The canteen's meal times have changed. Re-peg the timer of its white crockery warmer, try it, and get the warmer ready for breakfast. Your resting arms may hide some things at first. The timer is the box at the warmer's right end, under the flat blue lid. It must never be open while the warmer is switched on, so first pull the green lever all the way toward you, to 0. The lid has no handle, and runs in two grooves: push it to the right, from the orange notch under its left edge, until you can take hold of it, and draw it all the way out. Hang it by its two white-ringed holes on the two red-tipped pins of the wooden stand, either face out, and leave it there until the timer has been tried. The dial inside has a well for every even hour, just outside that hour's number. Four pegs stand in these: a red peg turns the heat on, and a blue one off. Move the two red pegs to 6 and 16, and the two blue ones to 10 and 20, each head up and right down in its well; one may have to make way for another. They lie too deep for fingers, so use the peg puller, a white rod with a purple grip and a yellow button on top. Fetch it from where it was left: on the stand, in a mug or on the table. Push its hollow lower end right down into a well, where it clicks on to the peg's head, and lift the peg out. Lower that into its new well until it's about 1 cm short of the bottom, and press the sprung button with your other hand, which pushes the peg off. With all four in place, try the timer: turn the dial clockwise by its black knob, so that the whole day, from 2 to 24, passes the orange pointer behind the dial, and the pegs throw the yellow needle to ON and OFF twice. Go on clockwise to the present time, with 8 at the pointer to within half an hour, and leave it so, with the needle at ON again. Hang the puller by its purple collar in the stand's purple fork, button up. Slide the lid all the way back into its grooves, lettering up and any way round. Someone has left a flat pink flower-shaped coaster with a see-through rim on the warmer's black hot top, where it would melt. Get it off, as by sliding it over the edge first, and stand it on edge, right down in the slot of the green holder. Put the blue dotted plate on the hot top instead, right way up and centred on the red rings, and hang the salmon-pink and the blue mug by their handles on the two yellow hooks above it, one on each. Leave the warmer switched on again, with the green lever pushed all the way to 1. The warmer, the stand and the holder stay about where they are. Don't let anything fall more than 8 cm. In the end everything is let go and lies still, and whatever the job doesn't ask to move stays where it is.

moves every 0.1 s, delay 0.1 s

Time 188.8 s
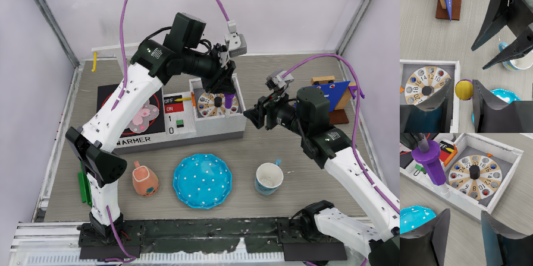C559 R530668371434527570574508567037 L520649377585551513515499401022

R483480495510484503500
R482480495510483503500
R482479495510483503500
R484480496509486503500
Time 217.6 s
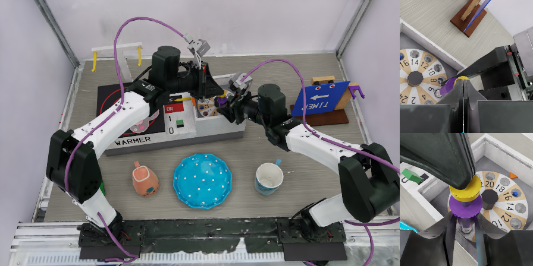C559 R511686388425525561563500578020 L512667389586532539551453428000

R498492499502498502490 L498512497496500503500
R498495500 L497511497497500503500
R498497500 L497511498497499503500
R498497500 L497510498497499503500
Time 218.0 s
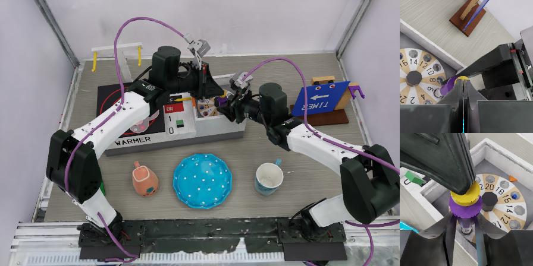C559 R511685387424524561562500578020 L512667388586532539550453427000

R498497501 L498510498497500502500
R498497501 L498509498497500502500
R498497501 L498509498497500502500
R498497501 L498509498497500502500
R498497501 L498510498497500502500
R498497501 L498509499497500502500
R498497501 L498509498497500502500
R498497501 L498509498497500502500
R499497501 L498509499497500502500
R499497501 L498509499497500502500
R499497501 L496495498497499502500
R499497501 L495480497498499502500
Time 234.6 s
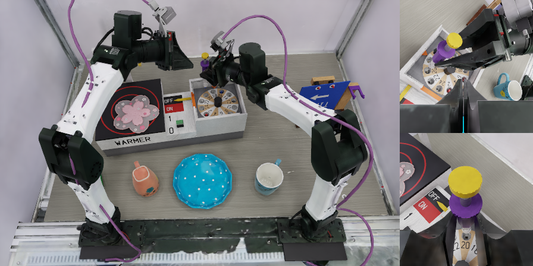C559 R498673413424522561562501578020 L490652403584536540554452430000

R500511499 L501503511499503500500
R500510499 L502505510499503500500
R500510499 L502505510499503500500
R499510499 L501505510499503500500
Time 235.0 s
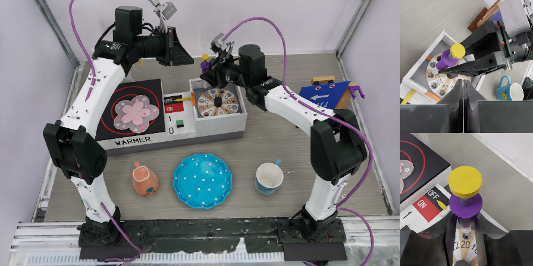C559 R498674413424522560562501578020 L491651406584536541554453430000

R499509499 L500505508499503500500
R500508499 L500504505499503500500
R500507499 L500504502499503500500
R500506499 L500504501500503500500
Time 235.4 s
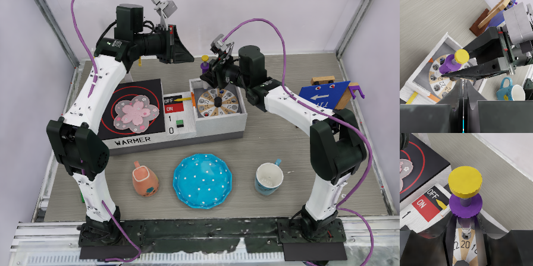C559 R498675413423522560562501578020 L491652408584536541554452431000

R500506499 L501504501500503500500
R500504500 L501504501500503500500
R500502500 L501504501499503500500
L500503501
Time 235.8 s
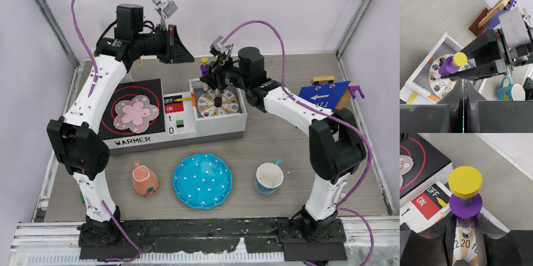C559 R498677412423523559561500580020 L491652408585536539553452430000

hold
hold
L500499498
hold
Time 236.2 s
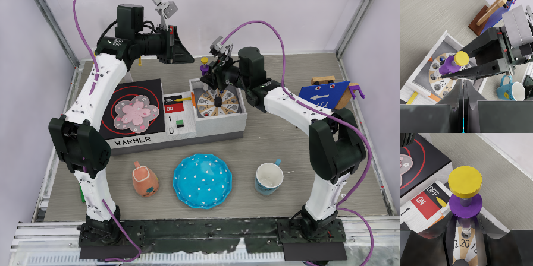C559 R498677412423523559561500580020 L491653408585536538552452429000

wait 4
R500501500500501501490
R501504499
R501508499501502501490
R501512499
R501512500 L505503502
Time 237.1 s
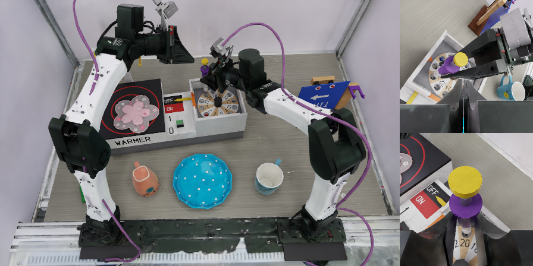C559 R498679412423523559561500580020 L491653408585536538552452429000

R500509501 L509506505
R500508502 L511509507
R500507502 L509509508
R500508502 L510512509
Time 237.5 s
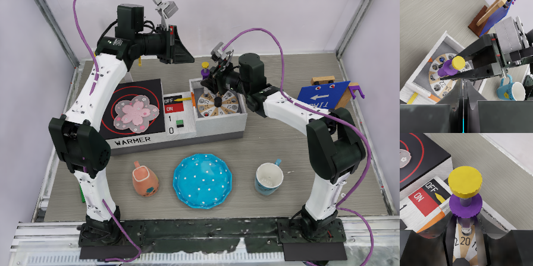C559 R498682412422522559561499580020 L492653408586536538551452429000

R500507502 L510515510
R500507502 L510518512
R500509501 L511520512
R500509501 L511520512498498501500
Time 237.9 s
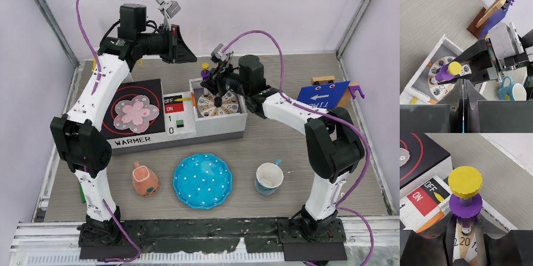C559 R498683412422521559561499580020 L494653409586535537550453427000

R500509501 L510519512498497501500
R500506501 L507517511498497501500
R500504501 L505515510498497501500
R500503501 L504514509498497501500
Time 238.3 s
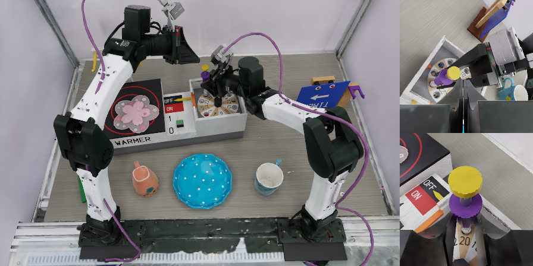C559 R498684412422521559561499580020 L495655410586535537550453427000

R500503501 L504513508498497501500
R500503501 L504513508498497501500
R500504501 L504514508498498501500
R501503501 L503513507
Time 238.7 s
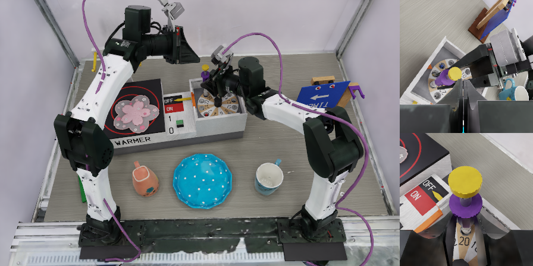C559 R498684412423521560561499579020 L496656411586535538551453428000

R501503501 L502509505
R501502501 L500504502
L500498500
L500496499
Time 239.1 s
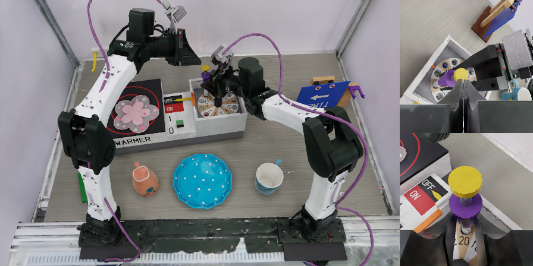C559 R498685412423521560562499579020 L496659412585537538552452430000

L500496498
L500496498
L500496498
L500496498
L500497498
L500497498
L500497498
L505503501
L510509503
L511514504
L510520505
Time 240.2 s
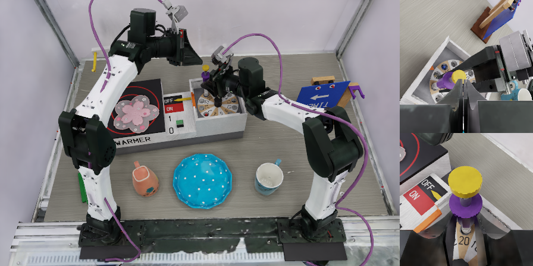C559 R498685412423521560562500579020 L498660412586536537551452428000

L505518506
L501518507
L500515507
L500516506
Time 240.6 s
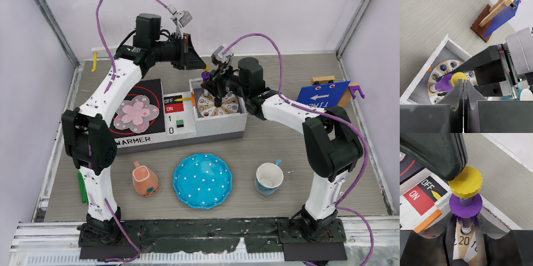C559 R498685412423521560562500579020 L500665412586536537551452429000

L499511505
R500495499 L499511504
R500491499 L499512503
R499489499 L498514503
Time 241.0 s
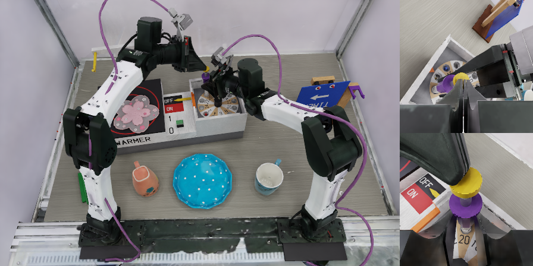C559 R499687413424523561563500578020 L500666413586535537551452428000

R499487499 L498516502
R498487498 L497515501
R498487498 L497515500497498502500
R497486497 L497514499496498502500
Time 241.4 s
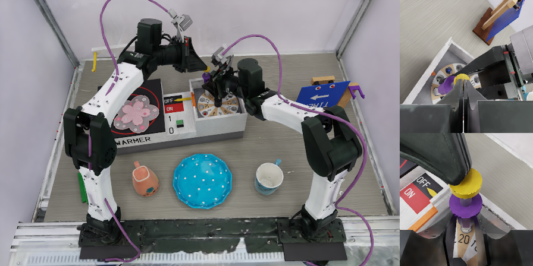C559 R499687413425523562564500577020 L500667414586533538550453427000

R497486497501497501490 L496514499496498502500
R497486497501497501490 L496514499496498503500
R498487497501497501490 L496515499496498503500
R497487497501497501490 L496514499496498503500
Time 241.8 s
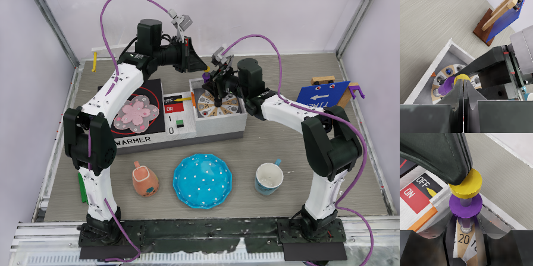C559 R499687413425524562564500577020 L501667414586532538550454427000

R497487497501497501490 L497514498495499503500
R497487497 L497513498495499502500
R497488497501498502490 L498511498496499502500
R498489497502498502490 L498511498496500502500
